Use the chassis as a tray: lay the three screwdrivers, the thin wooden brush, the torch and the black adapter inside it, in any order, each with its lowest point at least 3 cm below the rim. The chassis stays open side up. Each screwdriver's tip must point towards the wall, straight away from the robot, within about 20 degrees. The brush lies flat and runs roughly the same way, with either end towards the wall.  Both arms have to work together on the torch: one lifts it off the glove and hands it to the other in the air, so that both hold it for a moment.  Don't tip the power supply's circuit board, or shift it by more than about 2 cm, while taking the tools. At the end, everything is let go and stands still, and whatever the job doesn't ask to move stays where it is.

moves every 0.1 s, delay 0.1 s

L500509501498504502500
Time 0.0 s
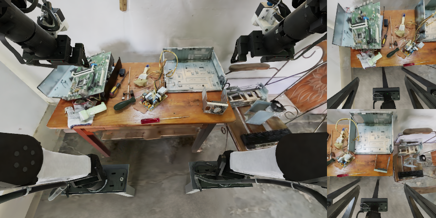C554 R567559339500586552600498504092 L431564333501590543600500499092

L499518502496508505500
L498529504494513509493
L498535506493518512493
L498539505492520513492
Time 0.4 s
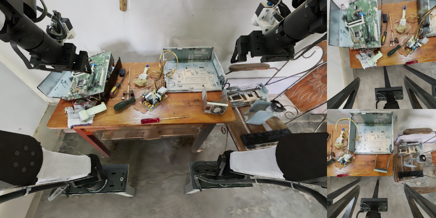C554 R567559339500586552600498504092 L431571334501592538600503491087

L497540505491521514495
L497540505491522514494
L497541506491522515500
L496541505490523515493
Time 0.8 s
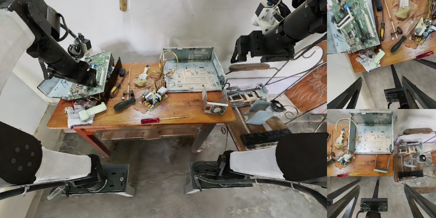C554 R567559339500586552600498504092 L430587336496596529594514468078

L496540505490522515495
L495540505490522515493
L496539505491522514495
L496527502493516511500
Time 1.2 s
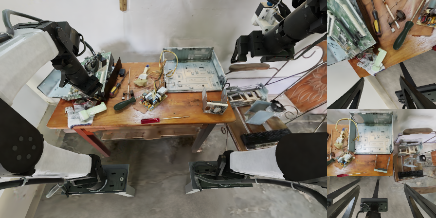C554 R567559339500586552600498504092 L429600338488597521582521447069

L497523502494515510500
L497520504495513509500
L498522504494513509500
L498519502495511507500
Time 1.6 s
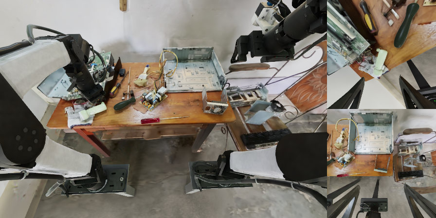C554 R567559339500586552600498504092 L429607339484597517573524436069

L498514502496509506492
L498511502497508506492
L499511503498507505500
L499511502497506505500
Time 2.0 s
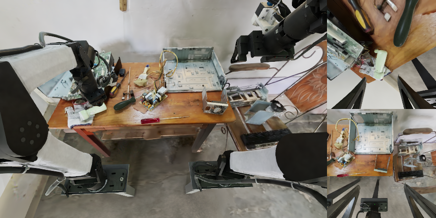C554 R567559339500586551600498504092 L428612339480597515566525429062

L499510502497506504500
L499510503498506504500
L499509502498505504500
L500506502498504503500
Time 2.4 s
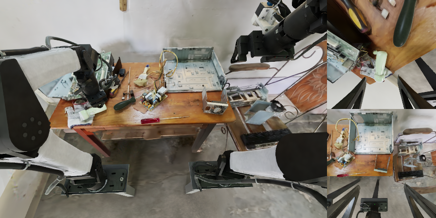C554 R567559339500586551600498504092 L428615339478597514562525426062

L500504502499503502500
L500502502
L500501502
hold
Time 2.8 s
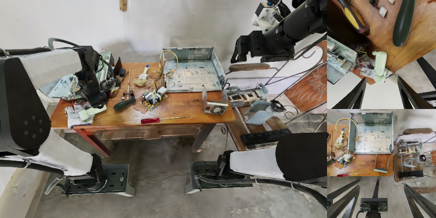C554 R567559339500586551600498504092 L428616340477596513560525424062

hold
hold
hold
hold
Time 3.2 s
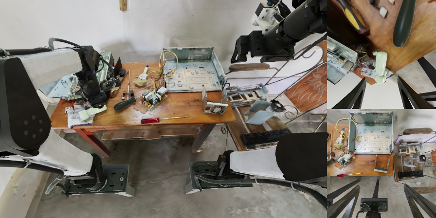C554 R567559339500586551600498504092 L428616340476596513559525423062

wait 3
L495512501500502500500
L490523502500504500500
R488506501500503501500 L488534500498505500500
R475513501499505502500 L487537500498504499500
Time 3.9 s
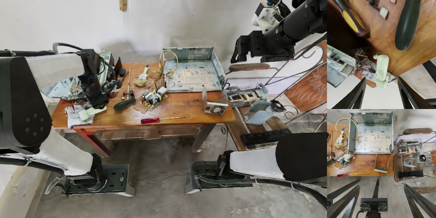C554 R566559339500586551600498504092 L427620342476596516556527422062

R466516501500509504495 L490528500498502499500
R465514501501513504495 L493518498
R467514501501516504500 L496511500
R481508501502514503500 L497507500
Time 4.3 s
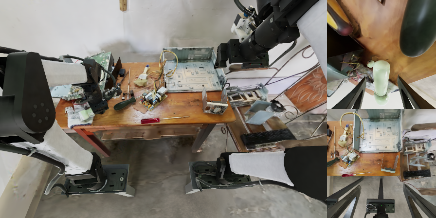C554 R552567340498588548600501502088 L424630342475596515553527420062

R482508501502515504500 L498504499
R477509502503514504500 L498502499
R468513502502514504500 L498501500
R480508502502513503500 L498501500
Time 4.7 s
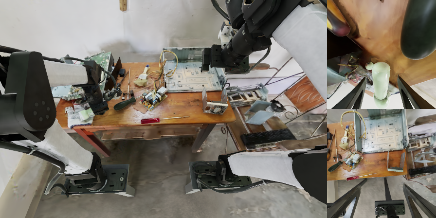C554 R544571340499588548600504495088 L424631342475596515553526419062

R480509504502514503493 L498501500500499498485
R475513506501514504493 L499501500500499498485
R467518505500514504500 L500500501500500499492
R479513505500513503500
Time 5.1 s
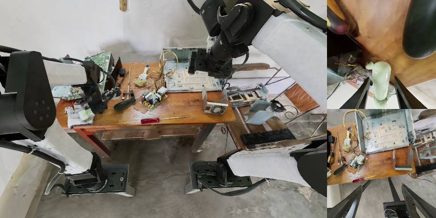C554 R534575340501588548599507487081 L423631342476596514554526420048

R479512505501513503500 L500500501500500499491
R474513506502514504500 L500500501501500500492
R465518505502513504500
R478514504501512503500
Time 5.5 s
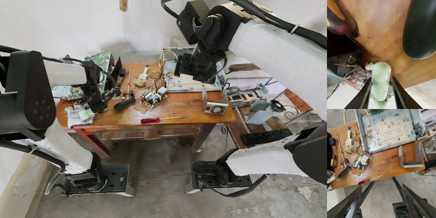C554 R525580341502589546597509478081 L423631342477596515554525420039

R478513504501512503493 L500500499500500500489
R474512506502513503493 L500500499500500500489
R464516506502513504500 L500500499500500500494
R475509507503511504500 L500499500500500500494
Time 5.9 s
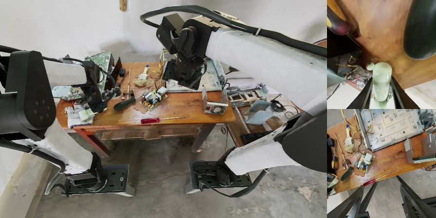C554 R516587341504590544595510470075 L423631342477596515554526420035

R474505508504512505500 L500492499500500500465
R470504509504512505500 L499485499500500500465
R460509509504512506500 L499478501500500500466
R471504509504510505500 L498478505
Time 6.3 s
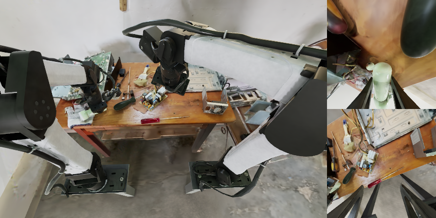C554 R507593341506591542592511462075 L423631340477597512554523419035

R471502509505511506493 L493467509506500501490
R466501511505512506493 L489457509507500501490
R458507510505512507500 L486448508507500502490
R470504509504510505500 L489458511508501502490
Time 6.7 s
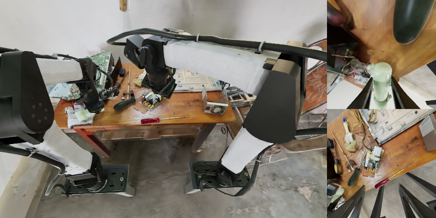C554 R495599342507591541588513454069 L421624338478597508555519419035

R470504508504511506500 L481466509507501502490
R465503510505511506500 L472472502505501501490
R458508509504512506500 L464470500505501501490
R470506507503509505500 L475472504506502502490
